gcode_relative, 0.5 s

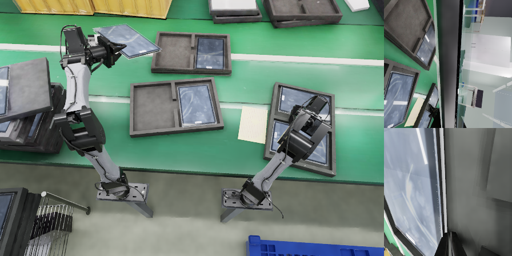R 404 -508 28, 58 -15 -80, -78 19 -60, 5. L 488 271 328, 71 -63 -33, 28 -18 94, 9. Camera -195 -30 963, 47 2 -88, 6 -100 1

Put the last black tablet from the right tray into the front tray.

T1 G91 G1 X-0.6 Y1.0 Z12.8 A-1.0 B-4.5 C0.2 S22.7
T2 G91 G1 X0.0 Y0.0 Z0.0 A0.0 B0.0 C0.0 S0.0
